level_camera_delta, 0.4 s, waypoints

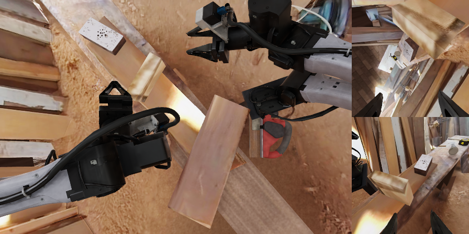R 16 552 214, -94 35 4, 8 12 99, 43. L -165 514 70, -22 62 76, -22 73 -65, 75. Camera 717, -4 100 5, 100 4 0

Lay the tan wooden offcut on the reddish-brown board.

R469549471501482509499 L562538486499547540499
